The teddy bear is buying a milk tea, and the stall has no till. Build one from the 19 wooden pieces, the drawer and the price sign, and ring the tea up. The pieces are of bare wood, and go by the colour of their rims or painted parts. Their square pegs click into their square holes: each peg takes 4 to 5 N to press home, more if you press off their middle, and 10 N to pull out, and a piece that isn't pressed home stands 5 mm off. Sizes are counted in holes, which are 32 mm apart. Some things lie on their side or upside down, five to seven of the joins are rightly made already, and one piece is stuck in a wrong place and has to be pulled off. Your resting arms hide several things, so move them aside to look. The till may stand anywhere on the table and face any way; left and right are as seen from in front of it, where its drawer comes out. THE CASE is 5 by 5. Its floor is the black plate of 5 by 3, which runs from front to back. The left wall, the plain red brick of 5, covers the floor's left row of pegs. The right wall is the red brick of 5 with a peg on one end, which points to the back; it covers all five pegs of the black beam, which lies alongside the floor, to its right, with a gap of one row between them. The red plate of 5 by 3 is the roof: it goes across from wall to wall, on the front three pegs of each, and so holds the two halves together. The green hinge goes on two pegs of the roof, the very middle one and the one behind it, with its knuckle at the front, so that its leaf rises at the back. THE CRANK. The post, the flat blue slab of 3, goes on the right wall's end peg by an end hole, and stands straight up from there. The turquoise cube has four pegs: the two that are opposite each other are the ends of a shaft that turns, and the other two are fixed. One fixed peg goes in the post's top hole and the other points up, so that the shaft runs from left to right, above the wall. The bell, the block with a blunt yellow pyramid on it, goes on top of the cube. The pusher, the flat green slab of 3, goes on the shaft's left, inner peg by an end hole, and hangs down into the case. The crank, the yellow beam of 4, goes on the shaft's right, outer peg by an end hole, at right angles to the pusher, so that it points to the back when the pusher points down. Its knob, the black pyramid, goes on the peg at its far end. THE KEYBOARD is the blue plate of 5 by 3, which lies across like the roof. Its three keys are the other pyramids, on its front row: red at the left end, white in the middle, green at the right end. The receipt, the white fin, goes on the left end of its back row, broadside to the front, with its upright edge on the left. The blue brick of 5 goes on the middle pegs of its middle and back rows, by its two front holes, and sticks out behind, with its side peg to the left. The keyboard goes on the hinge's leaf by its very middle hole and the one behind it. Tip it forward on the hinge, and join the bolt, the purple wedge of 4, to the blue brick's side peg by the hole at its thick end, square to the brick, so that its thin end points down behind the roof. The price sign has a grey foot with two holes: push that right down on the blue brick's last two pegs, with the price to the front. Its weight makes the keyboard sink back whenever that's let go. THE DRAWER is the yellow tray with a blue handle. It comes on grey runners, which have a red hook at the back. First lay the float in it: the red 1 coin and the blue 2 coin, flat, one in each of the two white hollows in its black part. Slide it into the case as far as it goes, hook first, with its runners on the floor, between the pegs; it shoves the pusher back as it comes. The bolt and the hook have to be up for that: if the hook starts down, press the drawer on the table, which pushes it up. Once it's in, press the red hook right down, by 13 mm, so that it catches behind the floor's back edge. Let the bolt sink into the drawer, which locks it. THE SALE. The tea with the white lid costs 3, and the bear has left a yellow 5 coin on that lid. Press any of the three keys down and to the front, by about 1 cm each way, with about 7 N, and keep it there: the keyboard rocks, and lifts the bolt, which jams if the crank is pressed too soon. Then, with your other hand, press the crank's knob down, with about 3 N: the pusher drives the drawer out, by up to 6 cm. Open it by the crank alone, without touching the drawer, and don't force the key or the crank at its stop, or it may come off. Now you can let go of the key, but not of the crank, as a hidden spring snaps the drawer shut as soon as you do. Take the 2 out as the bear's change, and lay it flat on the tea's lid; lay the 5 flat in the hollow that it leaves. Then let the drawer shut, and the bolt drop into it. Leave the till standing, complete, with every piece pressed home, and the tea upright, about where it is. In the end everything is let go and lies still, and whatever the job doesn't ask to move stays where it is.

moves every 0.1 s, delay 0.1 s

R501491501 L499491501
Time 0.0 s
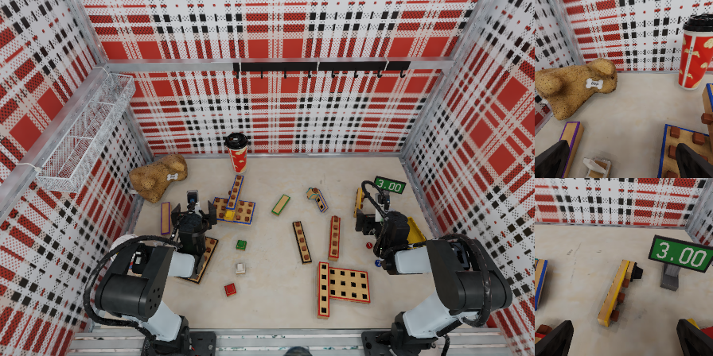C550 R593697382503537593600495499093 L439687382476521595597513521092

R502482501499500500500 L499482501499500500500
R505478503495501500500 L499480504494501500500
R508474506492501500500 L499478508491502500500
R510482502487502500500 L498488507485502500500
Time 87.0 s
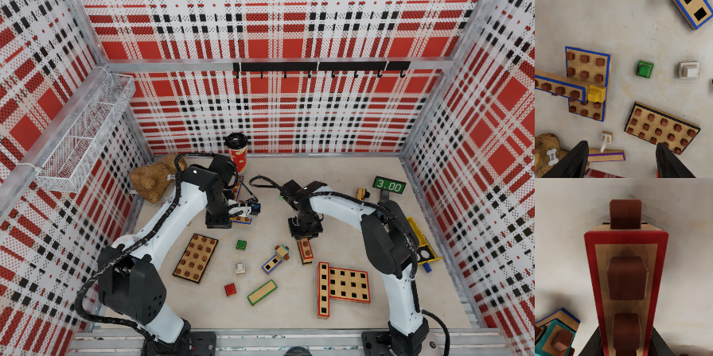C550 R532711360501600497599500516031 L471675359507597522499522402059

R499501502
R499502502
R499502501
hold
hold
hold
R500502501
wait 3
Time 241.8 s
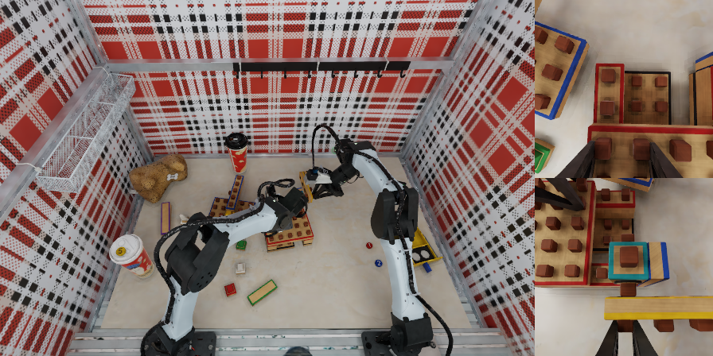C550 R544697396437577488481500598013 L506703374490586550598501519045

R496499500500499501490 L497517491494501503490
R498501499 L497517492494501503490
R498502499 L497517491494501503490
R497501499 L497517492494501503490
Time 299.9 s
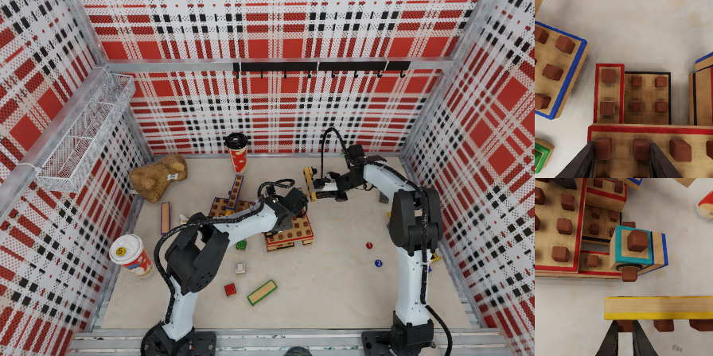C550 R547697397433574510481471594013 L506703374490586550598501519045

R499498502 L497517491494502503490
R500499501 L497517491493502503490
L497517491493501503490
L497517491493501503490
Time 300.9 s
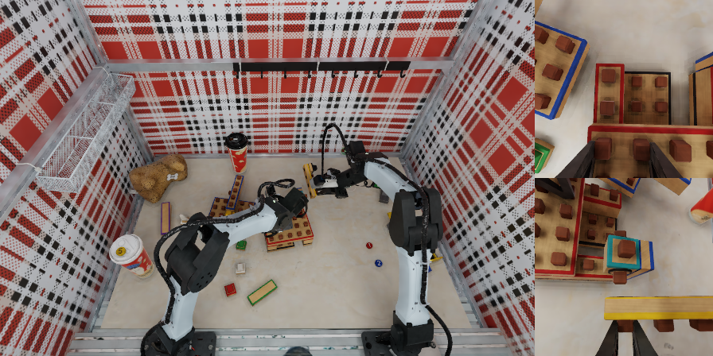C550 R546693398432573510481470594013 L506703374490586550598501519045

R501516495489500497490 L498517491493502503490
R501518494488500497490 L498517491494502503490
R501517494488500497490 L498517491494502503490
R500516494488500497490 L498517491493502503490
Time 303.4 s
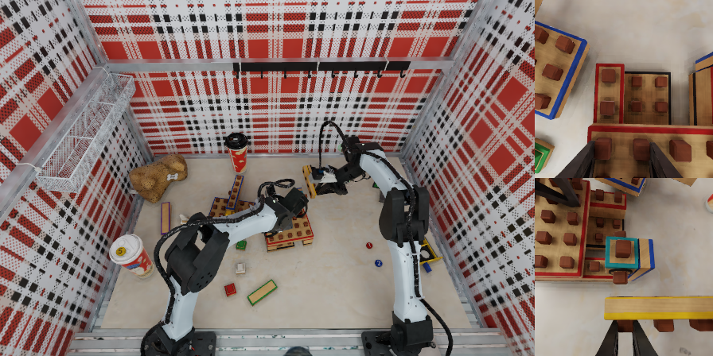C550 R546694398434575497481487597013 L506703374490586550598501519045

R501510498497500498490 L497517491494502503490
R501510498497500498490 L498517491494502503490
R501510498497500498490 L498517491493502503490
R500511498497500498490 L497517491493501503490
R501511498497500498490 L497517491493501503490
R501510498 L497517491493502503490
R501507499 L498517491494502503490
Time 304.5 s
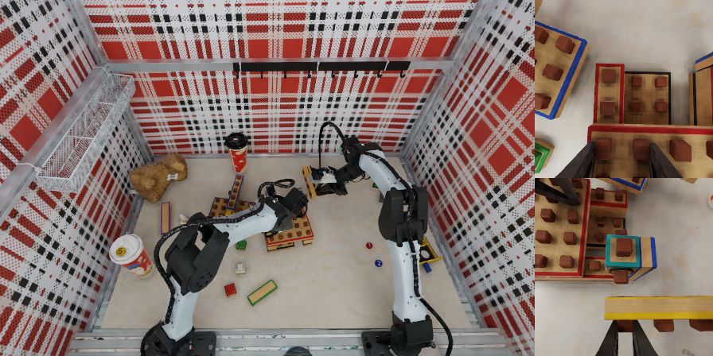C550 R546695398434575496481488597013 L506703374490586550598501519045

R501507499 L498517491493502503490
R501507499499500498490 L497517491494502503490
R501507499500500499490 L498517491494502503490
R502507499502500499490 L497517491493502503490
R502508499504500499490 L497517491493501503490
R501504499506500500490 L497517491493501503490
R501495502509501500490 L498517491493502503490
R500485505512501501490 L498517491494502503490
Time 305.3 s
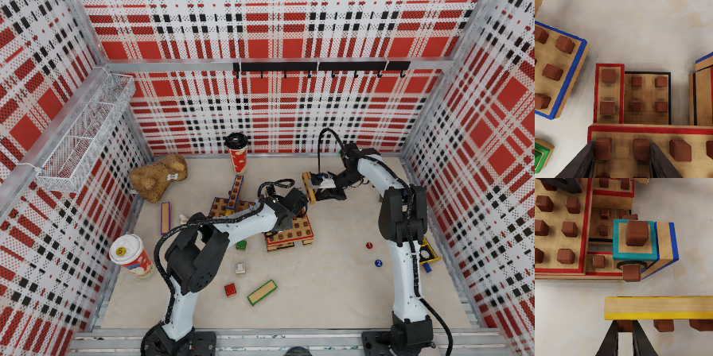C550 R547702396435576495481490598013 L506703374490586550598501519045

R500481507514500501490 L498517491494502503490
R500483507514500501490 L498517491493502503490
R500487506512500501490 L497517491493501503490
R500489504512501501490 L497517491493501503490
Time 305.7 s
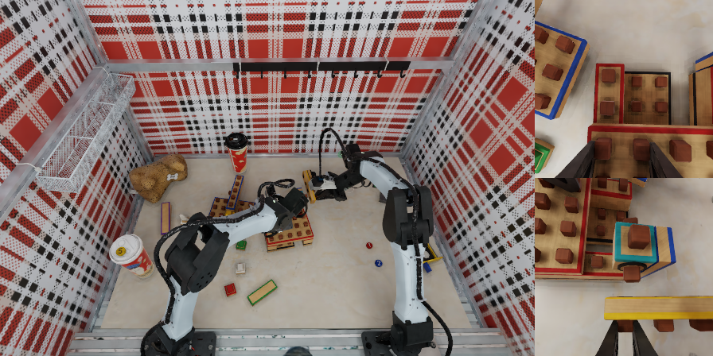C550 R547699397434575500481483597013 L506703374490586550598501519045

R500489505512501501490 L497517491493502503490
R500487505512501502490 L497517491494502503490
R500485507513501502490 L498517491494502503490
R500486506511501501490 L498517491493502503490
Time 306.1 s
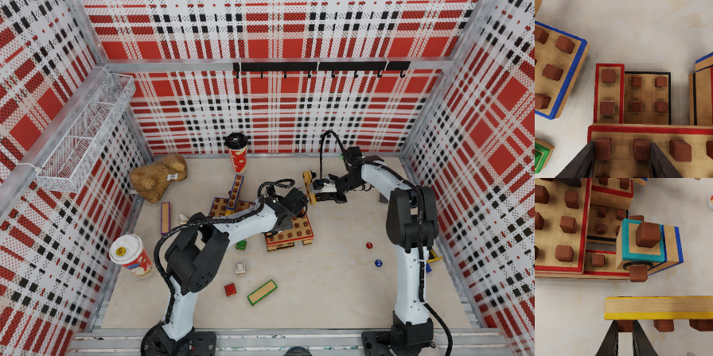C550 R547700396433574505481477595013 L506703374490586550598501519045

R500486505508501501490 L497517491493501503490
R500486506507501501490 L497517491493501503490
R501487504505501501490 L498517491493502503490
R501487503504501500490 L498517491494502503490
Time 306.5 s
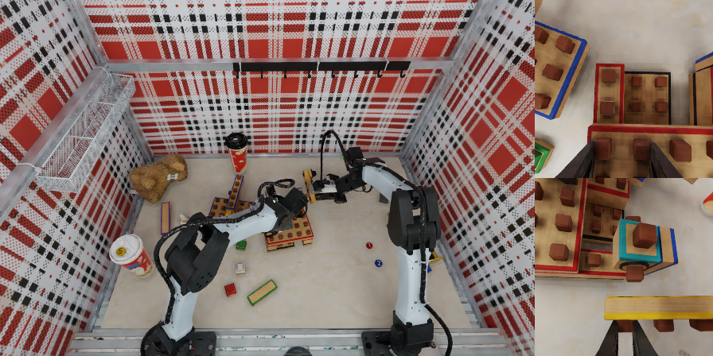C550 R546700397433573509481472594013 L506703374490586550598501519045

R501487502504501500490 L498517491494502503490
R501487502504501500490 L497517491493502503490
R501487502504501500490 L497517491493501503490
R501487502504501500490 L497517491493501503490
R501487502504501500490 L498517491493502503490
R501489502504501500490 L497517491494502503490
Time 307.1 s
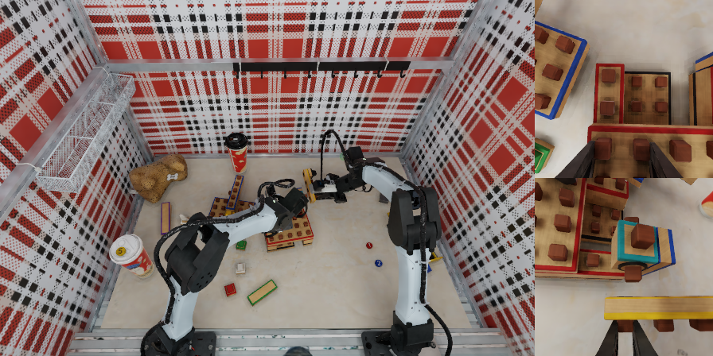C550 R546699397433573509481471594013 L506703374490586550598501519045

R501493501 L498517491494502503490
L497517491493502503490
R501504500 L497517491493501503490
R501504500 L497517491493501503490
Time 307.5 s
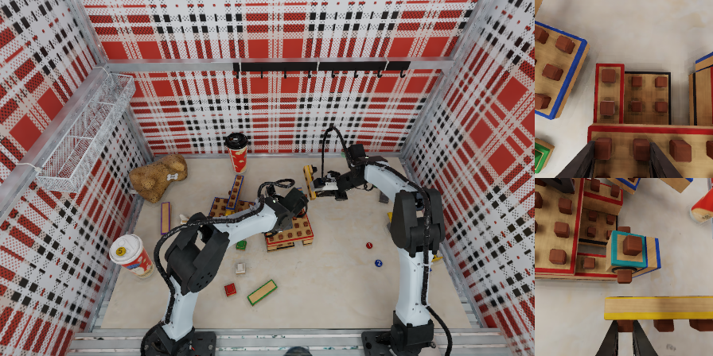C550 R546696398432572512482468593013 L506703374490586550598501519045

R501504500 L498517491493502503490
R501504500 L498517491494502503490
R501504500 L498517491494502503490
R501504500 L497517491493502503490
R501504500 L497517491493501503490
R501504500 L497517491493502503490
R501504499 L498517491493502503490
R501503500 L497517491493502503490
R501502500 L498517491493502503490
L498517490493502503490
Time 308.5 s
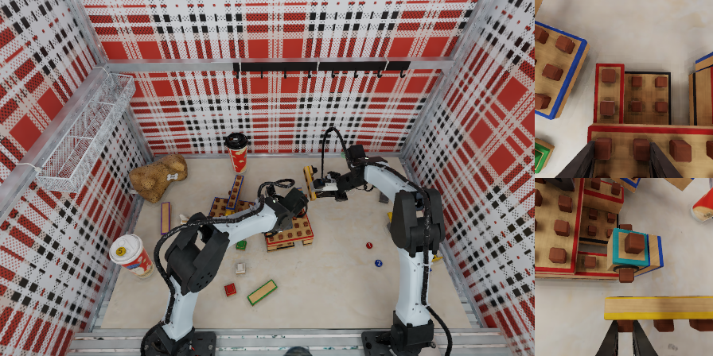C550 R547696398432573512482468593013 L506703374490586550598501519045

L498517490493502503490
R500501500498500500490 L498517491493502503490
R500501500496500500490 L498517491493502503490
R500501500494500499490 L498517491493502503490
R500501501493500499490 L498517491493502503490
R500506500491500499490 L498517491493502503490
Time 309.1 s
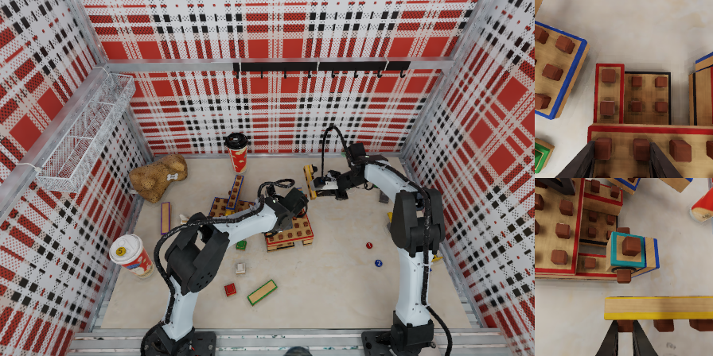C550 R546693398432573512482468593013 L506703374490586550598501519045

R501514497488500498490 L498517491493502503490
R501517495487500498490 L498517491493502503490
R501516495487499498490 L498517491493502503490
R501513495490499498490 L498517490493502503490
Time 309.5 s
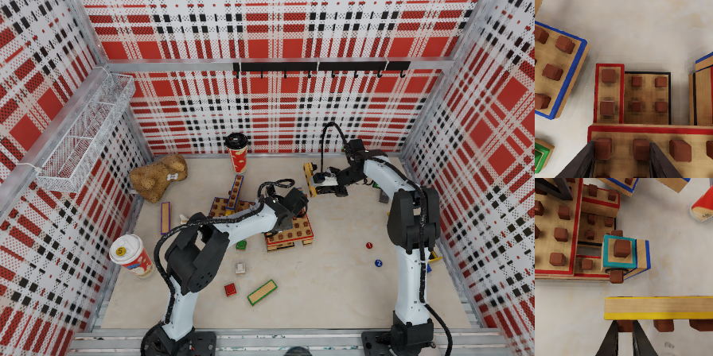C550 R546693399433574508482473595013 L506703374490586550598501519045

R501512495492500498490 L498517491493502503490
R501513494493499499490 L498517491493502503490
R500513496494499499490 L498517491493502503490
R500512497495499499490 L498517491493502503490
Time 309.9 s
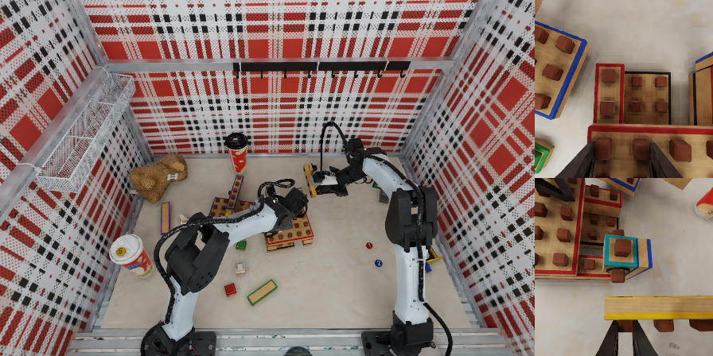C550 R547693398434575505482477596013 L506703374490586550598501519045

R500512498496499499490 L498517491493502503490
R500512498496499499490 L498517491493502503490
R500512499496499499490 L498517491493502503490
R500512499496499500490 L498517491493502503490
R500512499497499500490 L498517491493502503490
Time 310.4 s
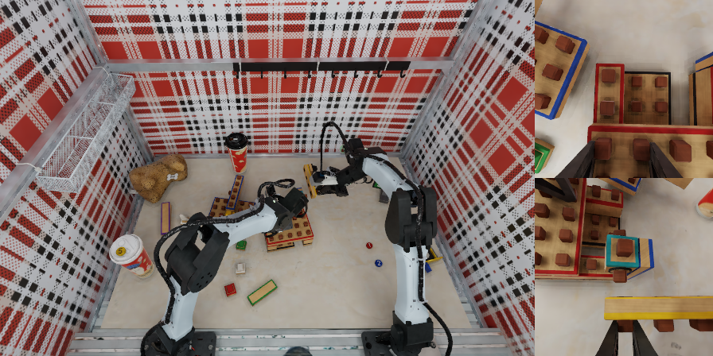C550 R547693398434575505482478596013 L506703374490586550598501519045

R500513499497499500490 L498517491493502503490
R500513499496499500490 L498517491493502503490
R500513498496499500490 L498517491493502503490
R500513498496499500490 L498517491493502503490
R500513499496499500490 L498517490493502503490
R500513498496499500490 L498517490493502503490
R500513499496499500490 L498517491493502503490
R499513499497499500490 L498517491493502503490
R500513499497499500490 L498517491493502503490
R500513499496499500490 L498517491493502503490
R500513498496499500490 L498517491493502503490
R500513498496499500490 L498517491493502503490
R500513498496499500490 L498517491493502503490
R500513498496499500490 L498517491493502503490
R500513498496499500490 L498517491493502503490
R500513499498499500490 L498517491493502503490
R500513499500499500490 L498517491493502503490
R500512498502500501490 L498517490493502503490
R500510498503500501490 L498517491493502503490
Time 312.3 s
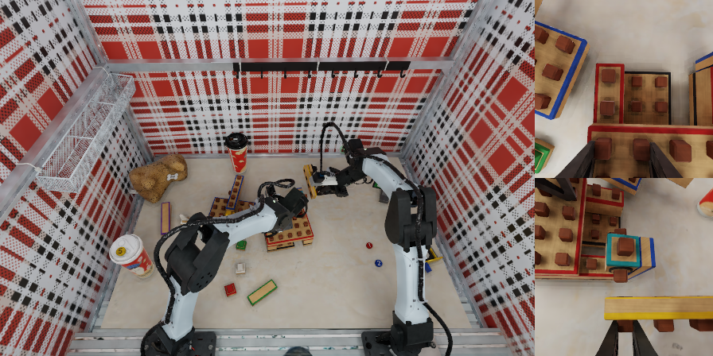C550 R547696398434575504482479596013 L506703374490586550598501519045

R499502500506499501490 L498517491493502503490
R499491505510499502490 L498517491493502503490
R499486506512499502490 L498517491493502503490
R499485505512500503490 L498517491493502503490
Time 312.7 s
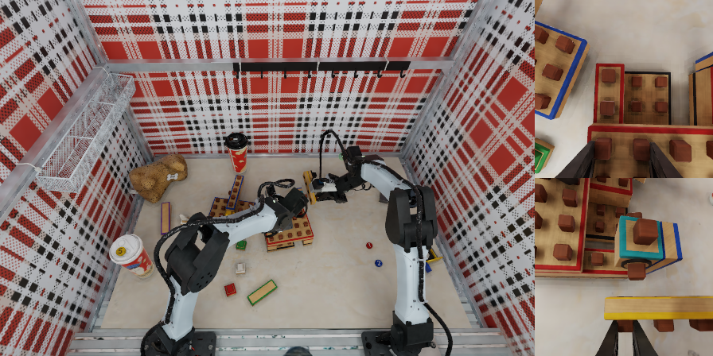C550 R547700396434575505482477596013 L506703374490586550598501519045

R499486505510500502490 L498517491493502503490
R499487505507499502490 L498517491493502503490
R499488505506499502490 L498517491493502503490
R499489504504499501490 L498517491493502503490
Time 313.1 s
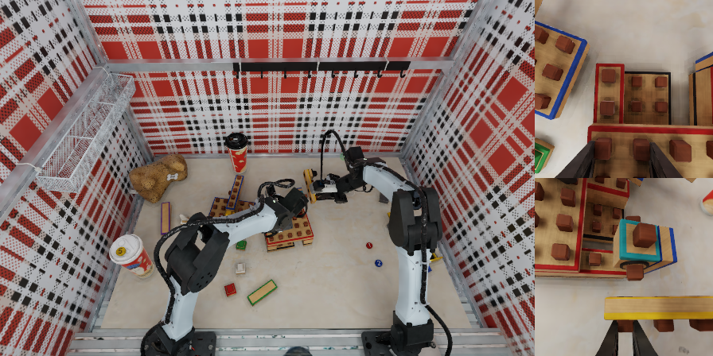C550 R547699397433574509482472594013 L506703374490586550598501519045

R499489503504499501490 L498517491493502503490
R499489502504499501490 L498517490493502503490
R499490502504499501490 L498517491493502503490
R499490502503499501490 L498517491493502503490
R499490502503499501490 L498517491493502503490
R499490502503499501490 L498517491493502503490
R499490502503499501490 L498517491493502503490
R499490502503499501490 L498517491493502503490
R499490502503499501490 L498517490493502503490
R499490502503499501490 L498517491493502503490
R499490502503499501490 L498517491493502503490
R499491502503500501490 L498517491493502503490
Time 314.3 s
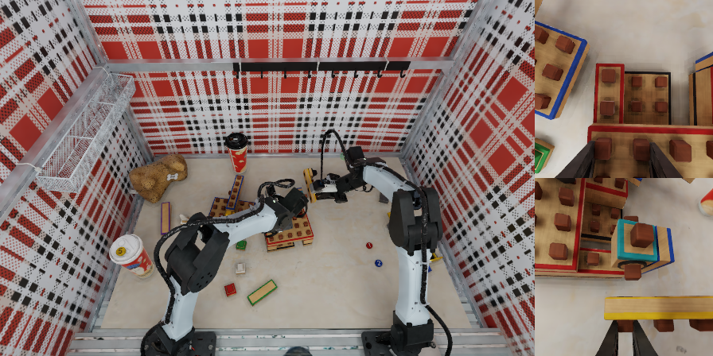C550 R547699397433574510482471594013 L506703374490586550598501519045

R499493502 L498517491493502503490
R499496501 L498517491493502503490
L498517491493502503490
L498517491493502503490
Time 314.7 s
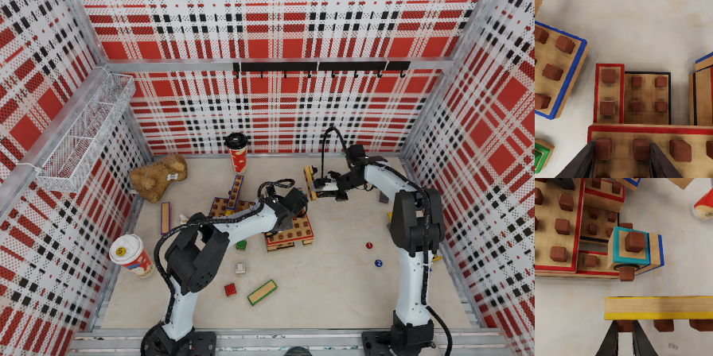C550 R547696398433573512482469593013 L506703374490586550598501519045

R499502500 L498517491493502503490
L498517491493502503490
R499502500 L498517490493502503490
R499502500 L498517491493502503490
R499502499 L498517491493502503490
R499502499498500501490 L498517491493502503490
R499502499 L498517491493502503490
R499502499496500500490 L498517491493502503490
R499502499494500500490 L498517491493502503490
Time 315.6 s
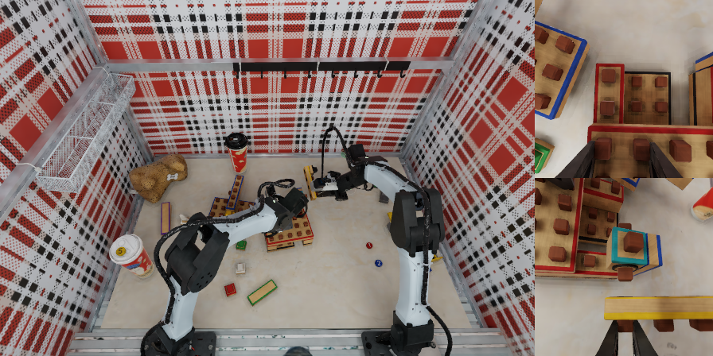C550 R547696398433573512482468593013 L506703374490586550598501519045

R499504499492500499490 L498517491493502503490
R499510496489500499490 L498517491493502503490
R499519493486500498490 L498517491493502503490
R499526491484500498490 L498517491493502503490
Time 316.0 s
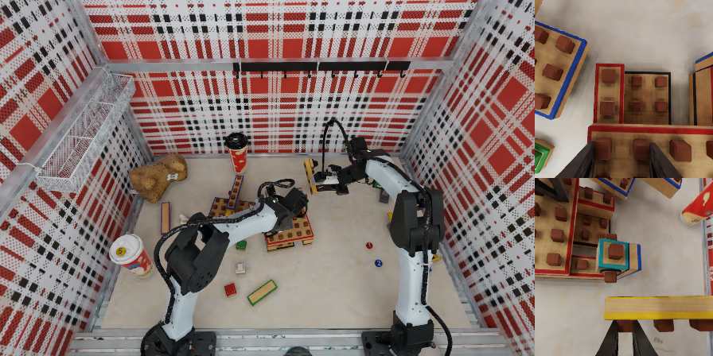C550 R547690400433573513482467593013 L506703374490586550598501519045

R499528490483500498490 L498517490493502503490
R499526490484499498490 L498517490493502503490
R499523491487499498490 L498517491493502503490
R499523491489500498490 L498517491493502503490
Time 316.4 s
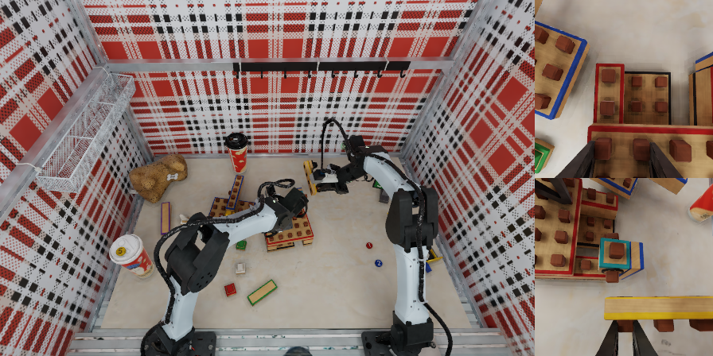C550 R546691400434575507481475595013 L506703374490586550598501519045

R499523491490500499490 L498517491493502503490
R499523492491500499490 L498517491493502503490
R499522494492500499490 L498517491493502503490
R498522494492500499490 L498517491493502503490
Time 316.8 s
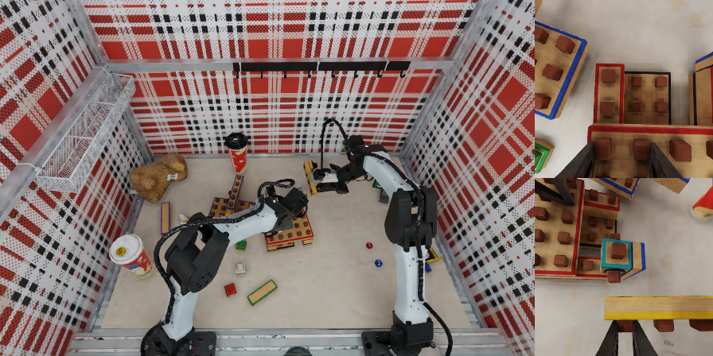C550 R547691399434575506481476595013 L506703374490586550598501519045

R498522494492500499490 L498517491493502503490
R499522495493500499490 L498517491493502503490
R499522495493500499490 L498517491493502503490
R499522495493500499490 L498517491493502503490
R498522495493500499490 L498517491493502503490
R498522495493500499490 L498517491493502503490
R499521495493500499490 L498517490493502503490
R500518496494500499490 L498517491493502503490
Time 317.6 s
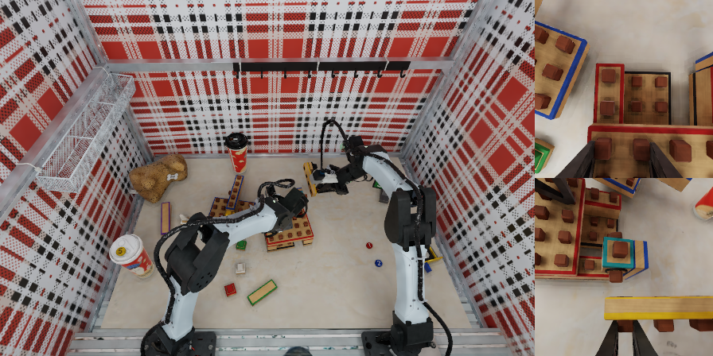C550 R547692399434575505481477596013 L506703374490586550598501519045

R500517496494500499490 L498517491493502503490
R499516496494500499490 L498517491493502503490
R499516496495500499490 L498517491493502503490
R499515497495500499490 L498517491493502503490
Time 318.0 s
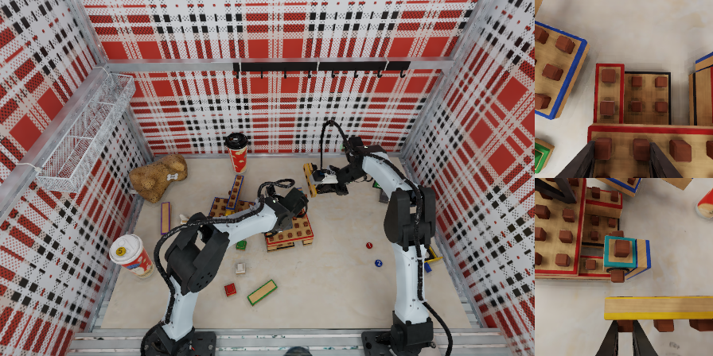C550 R547693399434575504481478596013 L506703374490586550598501519045

R500515497495500499490 L498517491493502503490
R500515497495500499490 L498517491493502503490
R500515497495500499490 L498517491493502503490
R499515497495500499490 L498517491493502503490
R499515497495500499490 L498517490493502503490
R499513498496500500490 L498517490493502503490
R500509498497500500490 L498517491493502503490
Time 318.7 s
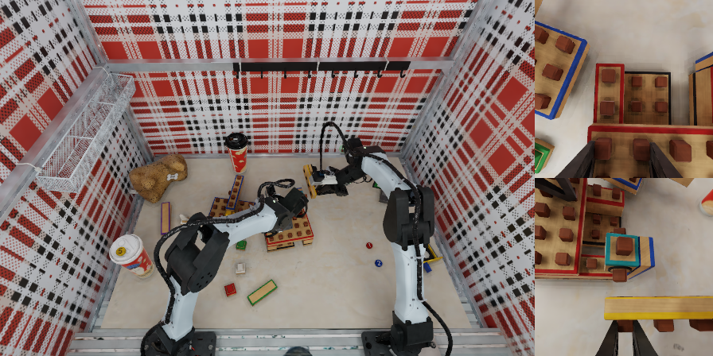C550 R547694399434575503481480596013 L506703374490586550598501519045

R500508498 L498517491493502503490
R499508498 L498517491493502503490
R498508498 L498517491493502503490
R498508498498500500490 L498517491493502503490
R498508498500500500490 L498517491493502503490
R497508498501500500490 L498517491493502503490
R497508497502500501490 L498517491493502503490
R496503498503500501490 L498517491493502503490
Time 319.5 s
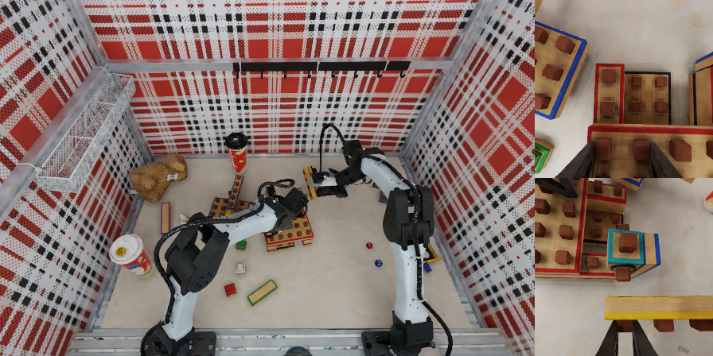C550 R547697398434575502481481596013 L506703374490586550598501519045

R495497499505500501490 L498517491493502503490
R494491501507500501490 L498517491493502503490
R493488500508500502490 L498517491493502503490
R493488501508500502490 L498517490493502503490
